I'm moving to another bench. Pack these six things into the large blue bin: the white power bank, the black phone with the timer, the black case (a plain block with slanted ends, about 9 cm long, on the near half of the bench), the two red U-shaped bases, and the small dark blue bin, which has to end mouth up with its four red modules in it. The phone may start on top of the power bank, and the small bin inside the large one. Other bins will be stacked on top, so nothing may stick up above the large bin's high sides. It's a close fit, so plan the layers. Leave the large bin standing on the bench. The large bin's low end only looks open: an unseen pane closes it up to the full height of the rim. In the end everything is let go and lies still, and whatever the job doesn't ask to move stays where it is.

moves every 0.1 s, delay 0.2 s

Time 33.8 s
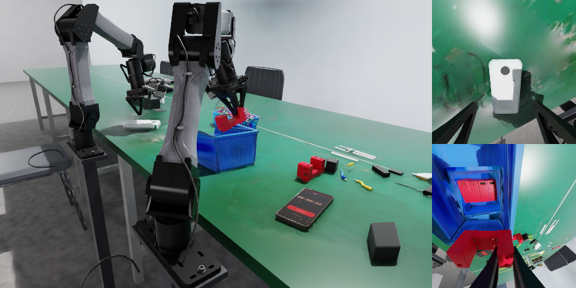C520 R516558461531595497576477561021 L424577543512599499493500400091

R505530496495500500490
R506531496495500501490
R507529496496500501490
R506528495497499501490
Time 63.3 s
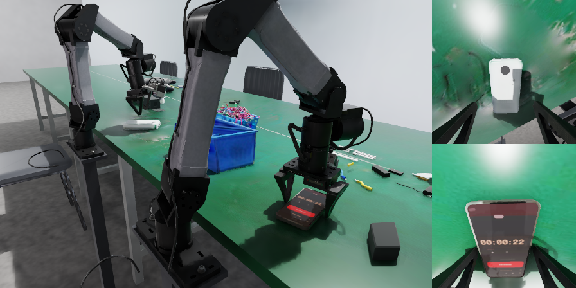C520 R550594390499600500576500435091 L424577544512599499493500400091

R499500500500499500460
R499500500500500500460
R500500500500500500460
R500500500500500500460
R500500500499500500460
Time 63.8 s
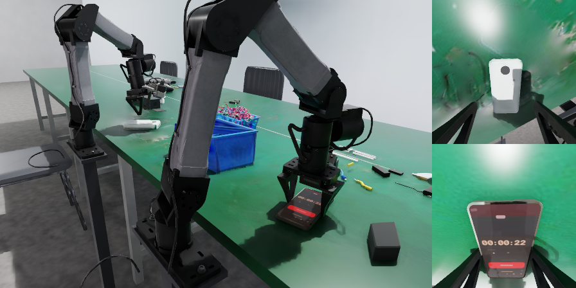C520 R549594390499600500576501435074 L424577544512599499493500400091

R500490500
R499481501500499500490
R496469507500496500490
R492457512500492500490
R489451521501487498490
R485448527502483497490
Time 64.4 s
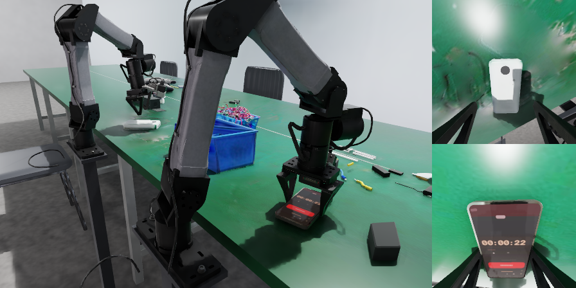C520 R548593390497600499576502436074 L424577544512599499493500400091

R481449529502481497490
R480452528501481498490
R480453528501480498490
R479453528502480498490
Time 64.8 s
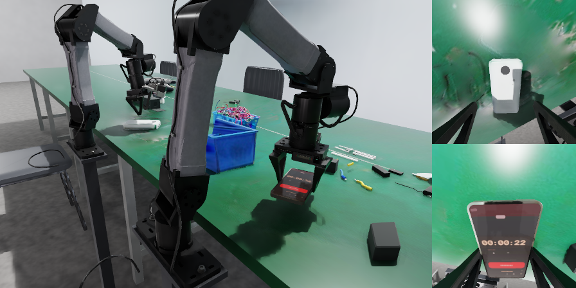C520 R544583398498600499586502449074 L424577544512599499493500400091

R478454528502480498490
R477455528502480498490
R476457529502480498490
R475460529502480498490
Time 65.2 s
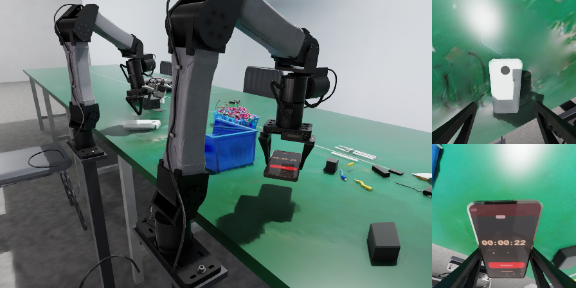C520 R539575408498600499595502469074 L424577544512599499493500400091

R474465530502480498490
R474470530502480499490
R474476531501480499490
R475480532500480500490
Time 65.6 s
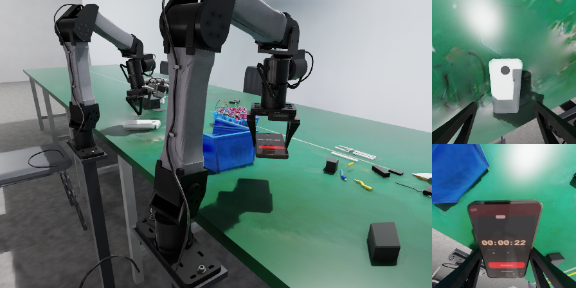C520 R531567419500600501599500490074 L424577544512599499493500400091

R474486534500480500490
R474488534500480500490
R474488534501480499490
R475488534501481499490
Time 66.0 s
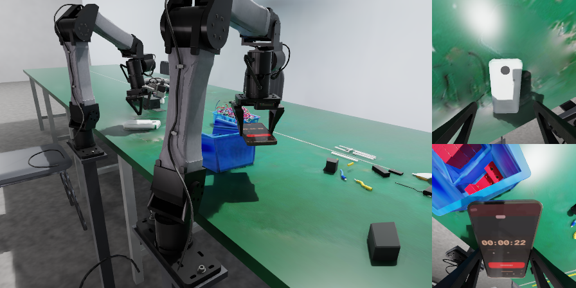C520 R524564431500600501599500511074 L424577544512599499493500400091

R475488535501481499490
R475488535501481499490
R475488534501480499490
R475488533501480499490
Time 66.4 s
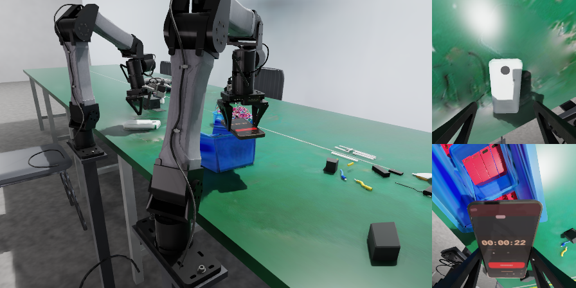C520 R516564443500600501595500531074 L424577544512599499493500400091

R476488531501481499490
R478489527501483499490
R482489521500486499490
R485489516500488499490
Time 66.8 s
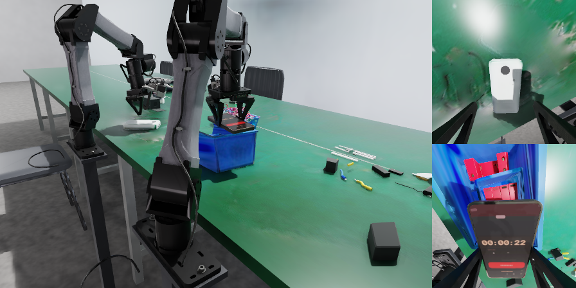C520 R508564455500600502587499549074 L424577544512599499493500400091

R487489512500490499490
R488489510500491499490
R489489508500492499490
R491489508500493499490
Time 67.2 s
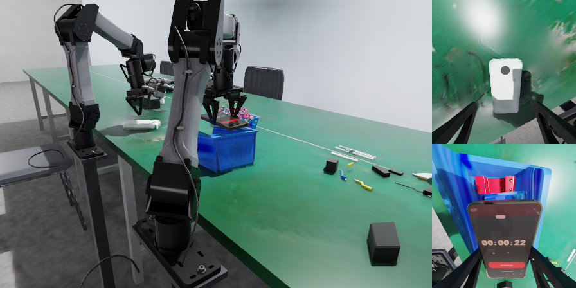C520 R504564461500600503581498559074 L424577544512599499493500400091

R493489504500495500490
R493489504500495500490
R492490504500495500490
R491490506500495499490
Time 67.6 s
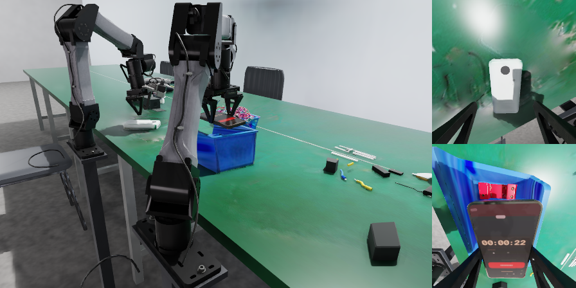C520 R503564464500600502577498563074 L424577544512599499493500400091

R491490505500495499490
R493490502500496500490
R495489499
R496489498
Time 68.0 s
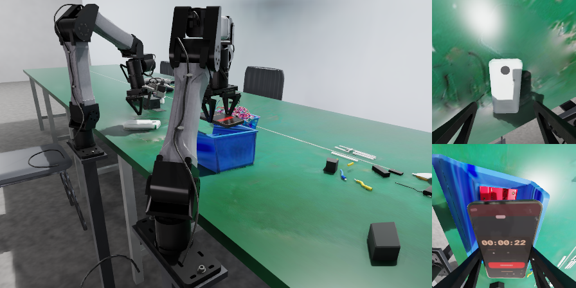C520 R501564466501600502575498566074 L424577544512599499493500400091

R496489499
R497489500
R497491500
R497496499
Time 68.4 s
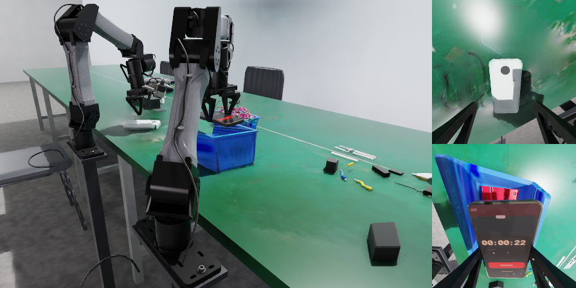C520 R501563465501600502574498567074 L424577544512599499493500400091

R497499498
R498500499
hold
hold
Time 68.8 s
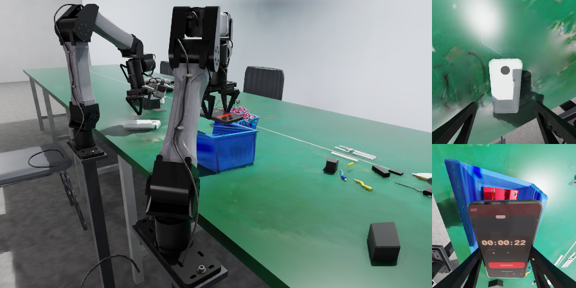C520 R500561465501600502574498568074 L424577544512599499493500400091

hold
R495507501500499499490
R489513502498498499490
R488522502498498499490
R492527503
R498530502
R503524505
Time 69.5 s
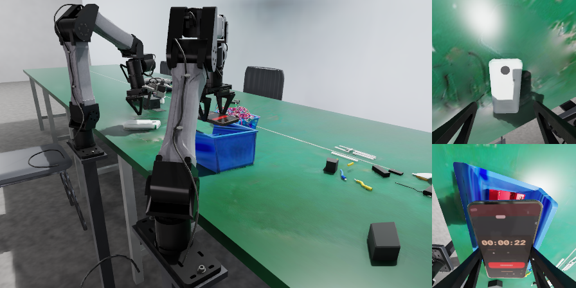C520 R496564465500600499571500570074 L424577544512599499493500400091

R504518507504501498490
R505515508505501498490
R504515506504501498490
R504514505504502498490
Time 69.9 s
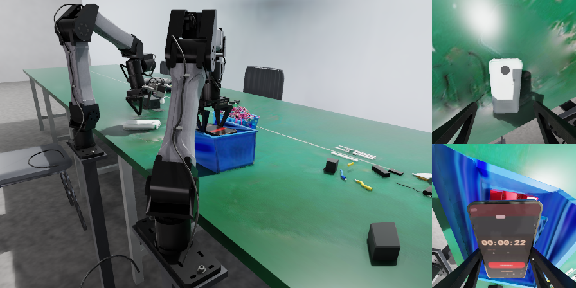C520 R496573464500600496571503571074 L424577544512599499493500400091

R504508505504502498490
R504507504504502498490
R504506504504502498490
R504508502503501499490
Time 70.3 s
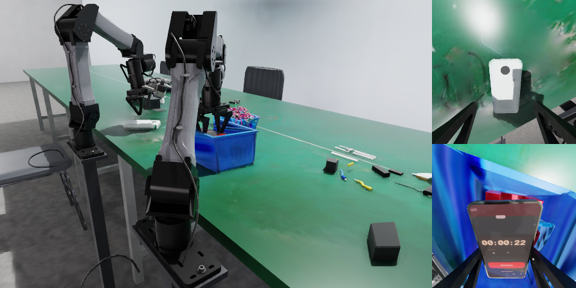C520 R496578465500600497571502571074 L424577544512599499493500400091

R504504502503501499490
R504504503503502499490
R504505502503502499490
R504506501503502499490
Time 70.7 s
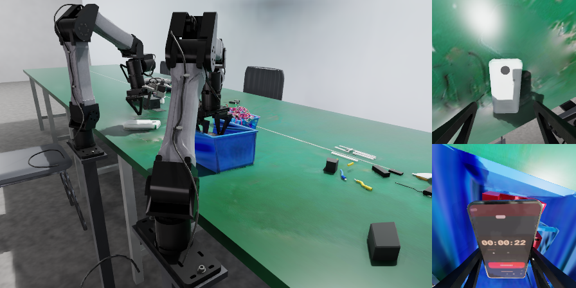C520 R496580465500600497571502571074 L424577544512599499493500400091

R503506501502502499490
R504506501
R504506500
R504505501
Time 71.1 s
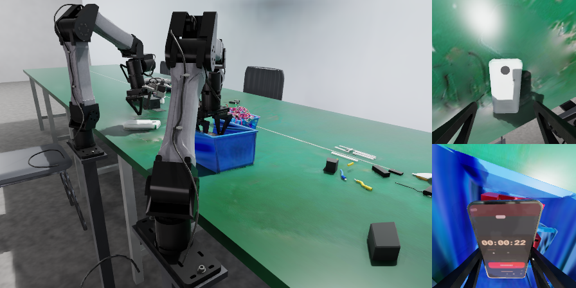C520 R496580465500600498571501571074 L424577544512599499493500400091

R504505501
R504506500
R503505500
R502505500
R502505500
R503505500
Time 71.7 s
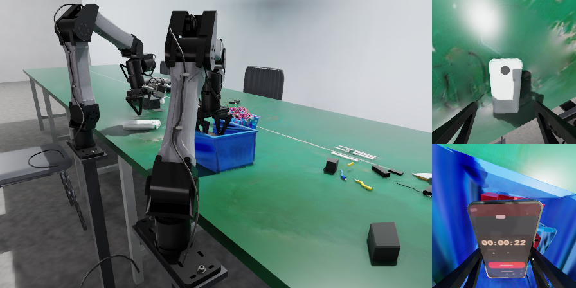C520 R496580465500600499571500571074 L424577544512599499493500400091

R503505499500501499514
R502505500500501499507
R502505499500501499505
R502501500
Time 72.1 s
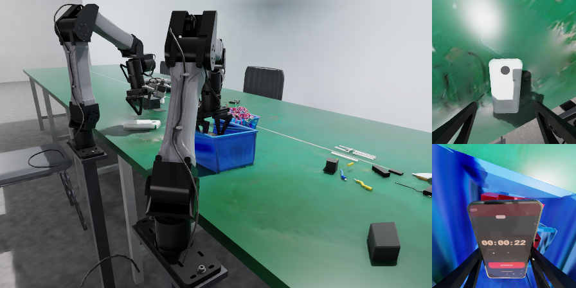C520 R496581465501600499571500571079 L424577544512599499493500400091

hold
hold
hold
hold
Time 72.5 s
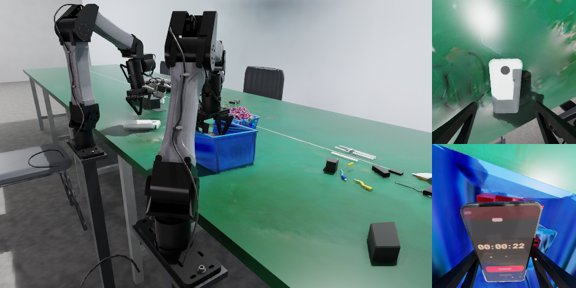C520 R496581466502600500571499570081 L424577544512599499493500400091

hold
R500491498
R500481498
R500467498
R500453499
R502447496500501500500
R504449489499502500500
R511465473497505501500
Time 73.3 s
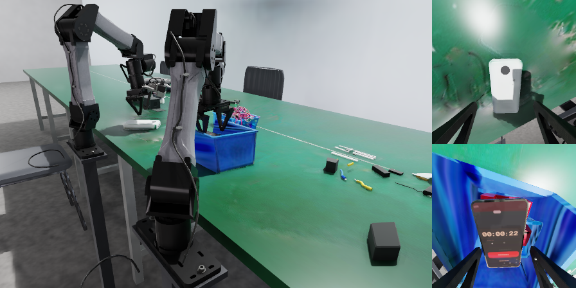C520 R496573467502600502571497570081 L424577544512599499493500400091

R519474464497508501500
R526480457498511501500
R528480457501512500500
R527482461503511500500
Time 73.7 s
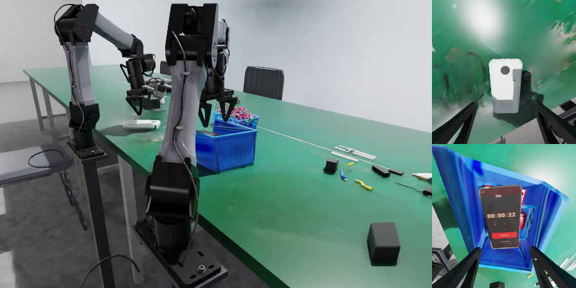C520 R500566462501600500575499566081 L424577544512599499493500400091

R526485467505511499500
R527488471506511499500
R528490472506511499500
R528491472506511499500
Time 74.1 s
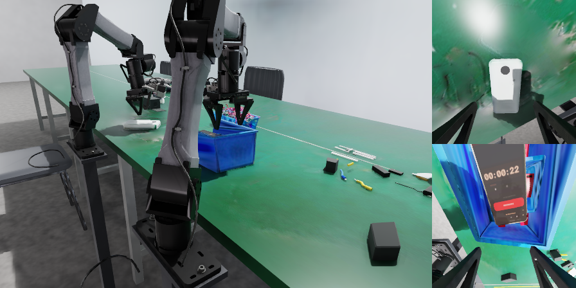C520 R509564447500600497583501556081 L424577544512599499493500400091

R528491473507510498500
R527492473507510498500
R527493473507509498500
R527494473506509499500
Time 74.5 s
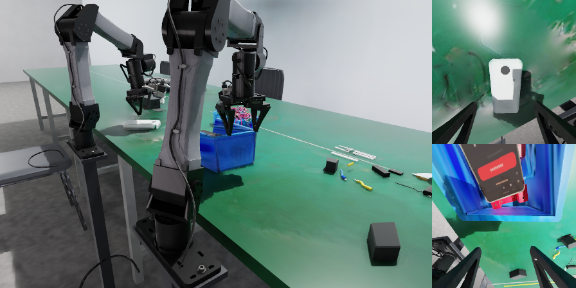C520 R518565435500600497590501543081 L424577544512599499493500400091

R527495473506508499500
R526496473506507499500
R525497473506507499500
R525496473507507499500
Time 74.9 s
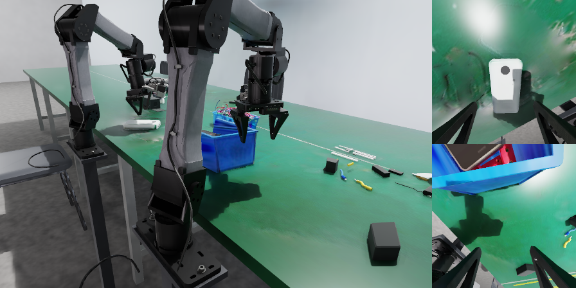C520 R527567424500600498595500530081 L424577544512599499493500400091

R526496474507507498500
R526497474507507498500
R526497475507506498500
R526497475507506499500
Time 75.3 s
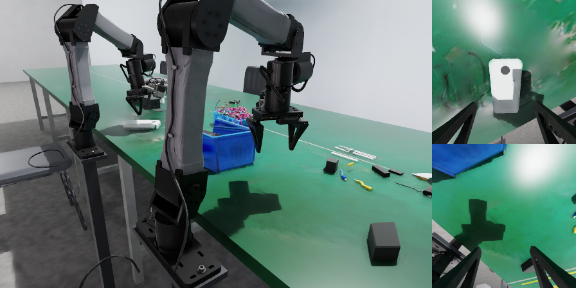C520 R535569412501600499599500517081 L424577544512599499493500400091

R526497475507506499500
R526497475506506498500
R525498474506506499500
R526499474506506499500
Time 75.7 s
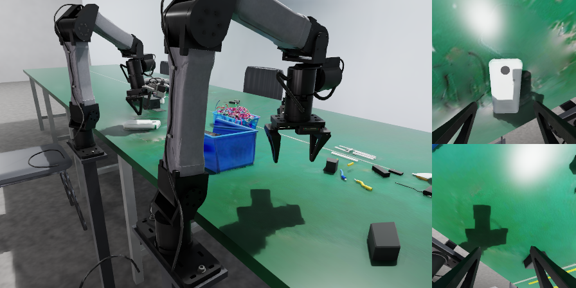C520 R544571401501600501600499504081 L424577544512599499493500400091

R526501474506506499500
R527504474505506500500
R528506475505506500500
R529507475505506501500
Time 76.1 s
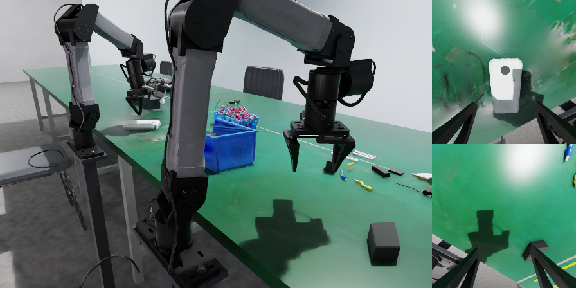C520 R552571390502600503600498492081 L424577544512599499493500400091

R532504475505507499500
R535500476505507498500
R538498476505507497500
R536498477505506497500
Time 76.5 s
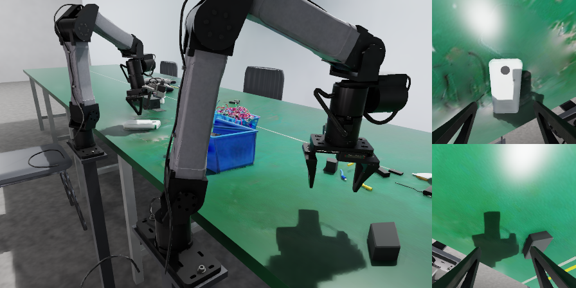C520 R558576378499600503598502480081 L424577544512599499493500400091

R532499479505505497500
R527499484505503497500
R524498489505502497500
R523497492505502497500
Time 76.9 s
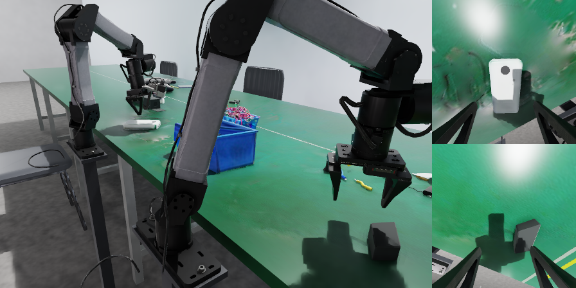C520 R567577368500600504595501470081 L424577544512599499493500400091

R521496493505501497500
R519496495504501498500
R517496496504500498500
R514495499504499498500
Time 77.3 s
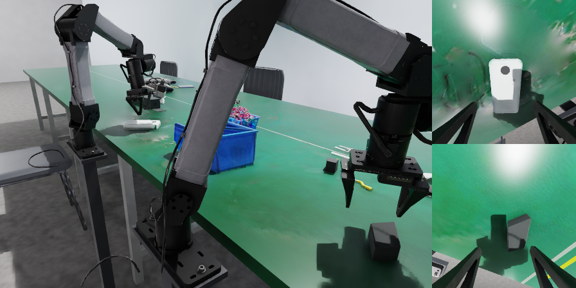C520 R571578364500600505594501465081 L424577544512599499493500400091

R512496499504499498500
R512496498504500498500
R514496497504500498500
R514496497504500498500
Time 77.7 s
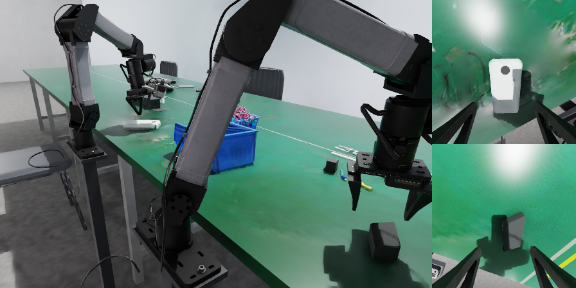C520 R573579362501600506593501463081 L424577544512599499493500400091

R512495499504499498500
R510495502503498499500
R509495503503498499500
R508495504503498499500
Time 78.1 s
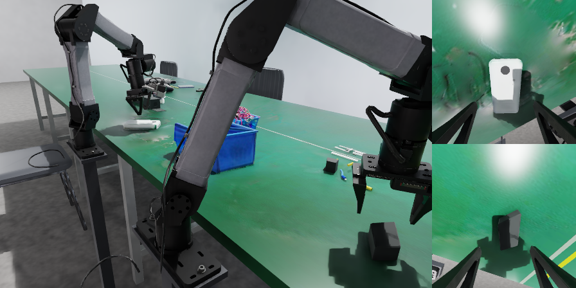C520 R574579360501600506592501461081 L424577544512599499493500400091

R506496504503498499500
R504496503503498500500
R501498502
hold
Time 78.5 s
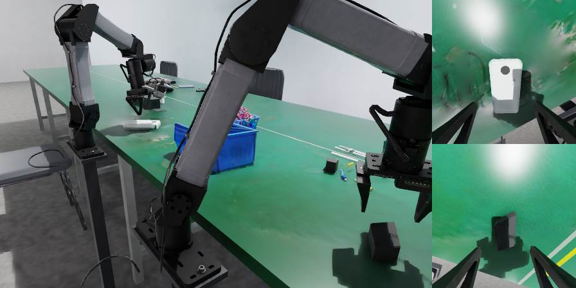C520 R576578361503600507593500462081 L424577544512599499493500400091

R498500500
hold
hold
hold
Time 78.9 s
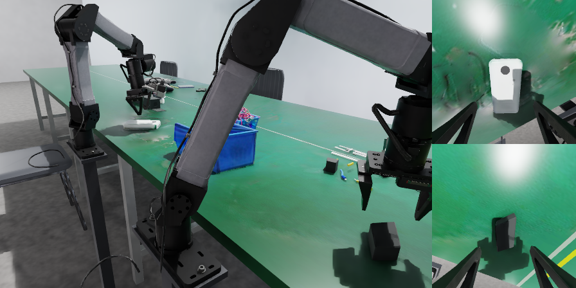C520 R576578361502600509593501463081 L424577544512599499493500400091

hold
R500508497
R499515495
R498525493
R497534493
R498535496
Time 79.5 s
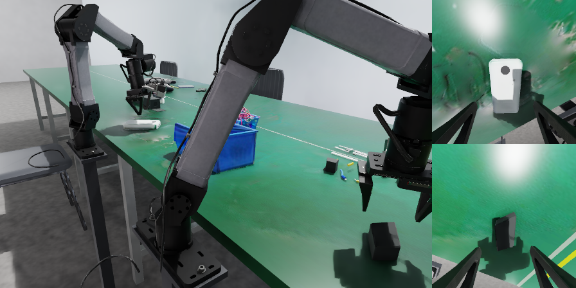C520 R576579360502600509593502463080 L424577544512599499493500400091

R501531499
R504524500499499496500
R504520500499499496500
R503515500499499497500
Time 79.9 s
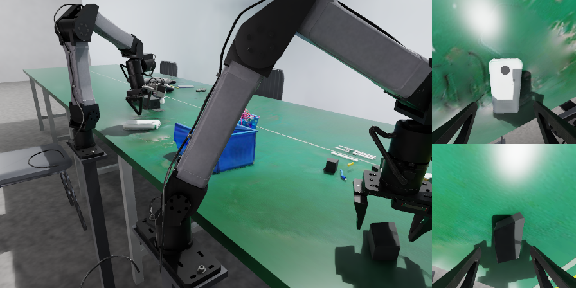C520 R574587359500600509593504463080 L424577544512599499493500400091

R502511500
R501509500
R499509500
R498509501
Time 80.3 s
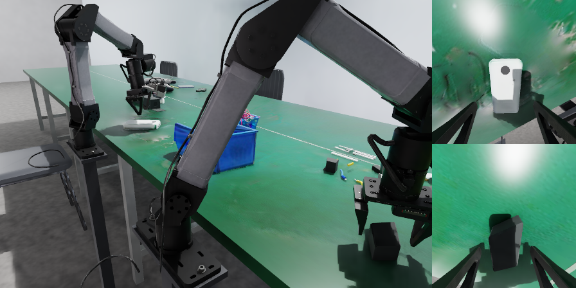C520 R576589359502600509593501463080 L424577544512599499493500400091

R498507500
R500504500500500500460
R501501500500500499460
R500501500500500500460
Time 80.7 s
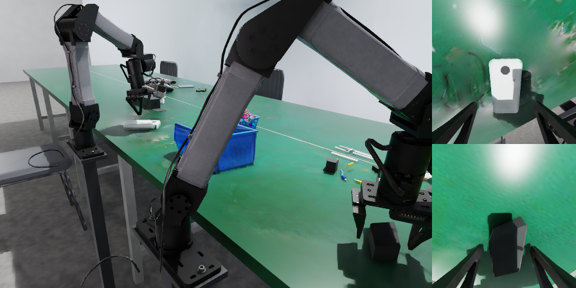C520 R575591359502600509593501463071 L424577544512599499493500400091

R500500500500500500460
R500500500500500500460
R500500500500500500460
hold
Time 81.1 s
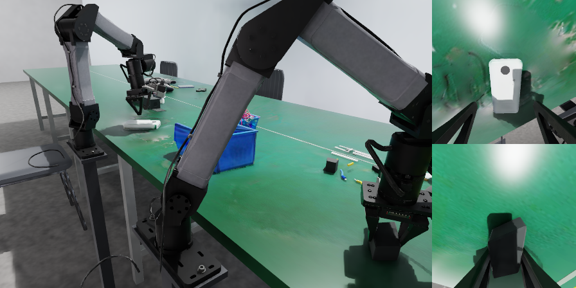C520 R575591359503600509593501463043 L424577544512599499493500400091

R499491501
R498481502
R493471510500497500490
R488461517499496500490
R482457527499493499490
R479455535499491497490
R476457536499492497490
